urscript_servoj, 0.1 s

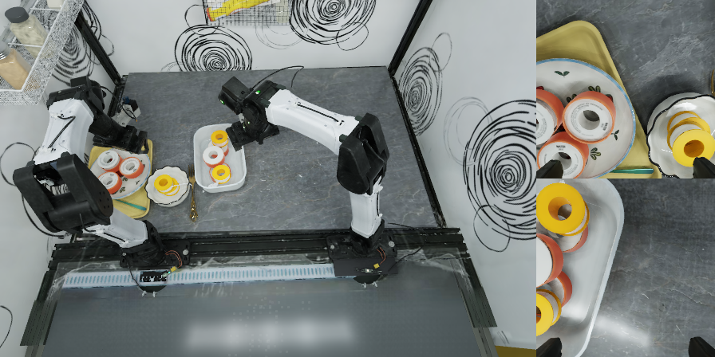R joints 49 110 101 -63 8 24, 303 12 154, 30 13 -94, 40 -92 0, 90. L joints 16 87 74 -68 6 31, 287 368 151, 18 -6 -98, -26 -96 1, 89. Camera -191 -21 841, 46 -2 -89, -4 -100 0
servoj([0.8525, 1.9253, 1.7558, -1.0920, 0.1433, 0.4247]) # right
rq_move(1) # right
servoj([0.2831, 1.5176, 1.2851, -1.1865, 0.1107, 0.5468]) # left
rq_move(2) # left

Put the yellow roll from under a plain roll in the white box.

servoj([0.8517, 1.9349, 1.7575, -1.0920, 0.1466, 0.4238]) # right
rq_move(0) # right
rq_move(0) # left
